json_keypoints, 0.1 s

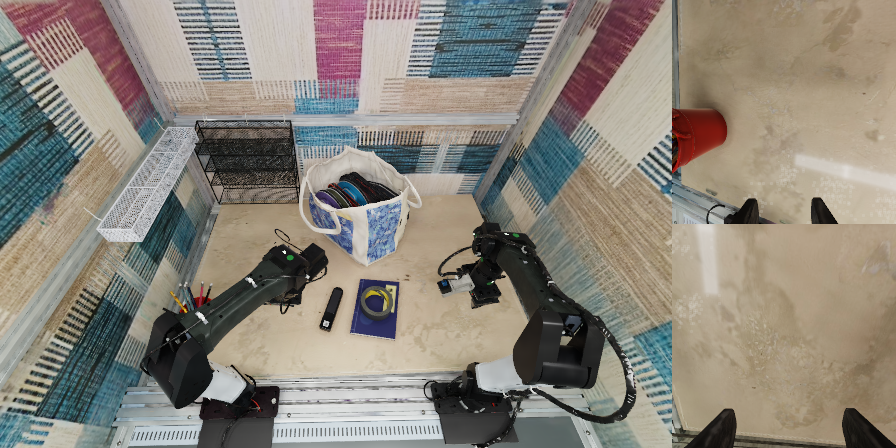R 237 -338 123, -1 -1 -100, 99 13 -1, 67. L 225 217 163, 26 40 -88, 9 -92 -39, 33. Camera -134 53 879, 65 -1 -76, -2 -100 0
{"right": {"points": [237.3, -336.6, 243.2, 193.3, -343.3, 123.4, 280.0, -332.2, 122.9]}, "left": {"points": [193.5, 169.5, 268.1, 227.5, 193.1, 152.3, 223.0, 241.6, 173.0]}}

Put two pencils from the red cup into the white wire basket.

{"right": {"points": [237.1, -336.6, 243.2, 192.8, -343.2, 123.4, 280.3, -332.2, 122.9]}, "left": {"points": [185.3, 199.5, 272.2, 228.8, 232.5, 162.2, 226.2, 277.9, 187.0]}}
